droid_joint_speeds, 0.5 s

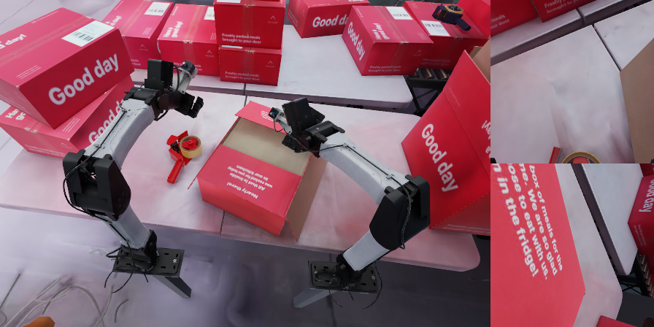R joints 33 92 80 -35 36 -40, 410 -156 253, 79 -18 -59, 47 -44 77, 94. L joints -7 93 89 -34 6 17, 468 232 289, 76 -21 -61, -39 -91 -17, 94. Camera -184 10 864, 57 2 -82, 7 -100 3

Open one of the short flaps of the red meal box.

[-0.17, 0.13, 0.39, -0.05, -0.07, -0.15, 0.00, -0.06, 0.05, 0.04, -0.05, 0.08, 0.09, 0.00]
